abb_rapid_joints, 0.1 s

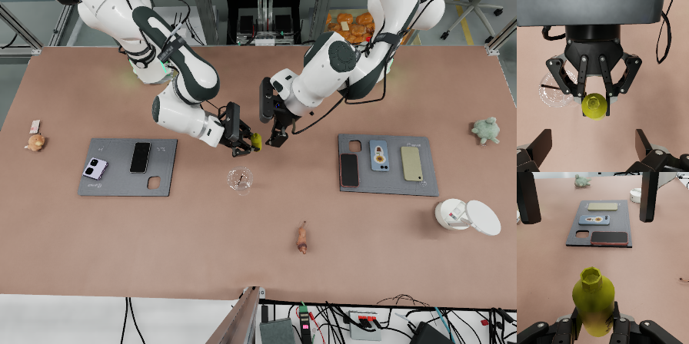R joints 13 23 29 -112 63 150 -105, 483 6 225, -2 76 -64, 100 3 0, 36. L joints -26 10 -15 -109 -23 136 62, 480 48 312, 0 -42 -91, -100 -2 1, 89. Camera 885 49 1048, -34 -3 -94, -3 100 -3
T_ROB_R: MoveAbsJ [13.5,22.9,29.2,-112.2,63.1,149.8,-105.4], vmax, fine, tool0;
T_ROB_R: g_MoveTo 35.8;
T_ROB_L: MoveAbsJ [-26.4,9.9,-15.4,-109.2,-23.0,135.5,62.4], vmax, fine, tool0;
T_ROB_L: g_MoveTo 89.4;

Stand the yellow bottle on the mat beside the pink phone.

T_ROB_R: MoveAbsJ [13.2,22.2,29.2,-112.8,63.2,149.6,-105.4], vmax, fine, tool0;
T_ROB_R: g_MoveTo 0.0;
